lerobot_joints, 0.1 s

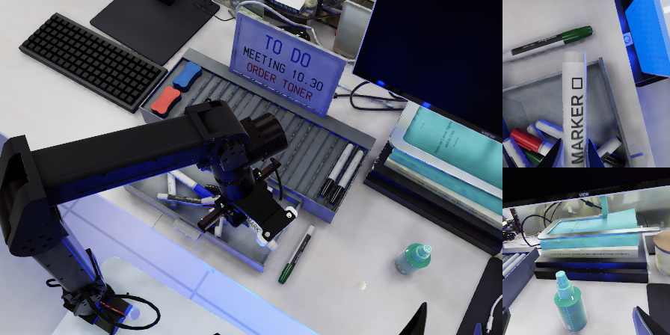R joints 12 1 1 -2 1 10, 241 -256 164, 98 19 -8, 18 -97 -17, 88. L joints -33 93 79 -69 14 76, 246 99 133, -11 -28 -95, -94 33 1, 15. Camera 25 -26 867, 38 21 -90, 48 -88 0
{"right_j1.pos": 11.8, "right_j2.pos": 0.6, "right_j3.pos": 1.1, "right_j4.pos": -1.9, "right_j5.pos": 1.5, "right_j6.pos": 9.8, "right_grip.pos": 100, "left_j1.pos": -32.8, "left_j2.pos": 93.1, "left_j3.pos": 79.4, "left_j4.pos": -69.3, "left_j5.pos": 14.5, "left_j6.pos": 76.2, "left_grip.pos": 17}

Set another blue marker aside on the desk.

{"right_j1.pos": 11.8, "right_j2.pos": 0.6, "right_j3.pos": 1.1, "right_j4.pos": -1.9, "right_j5.pos": 1.5, "right_j6.pos": 9.8, "right_grip.pos": 100, "left_j1.pos": -34.7, "left_j2.pos": 92.4, "left_j3.pos": 77.2, "left_j4.pos": -63.4, "left_j5.pos": 13.3, "left_j6.pos": 61.9, "left_grip.pos": 0}
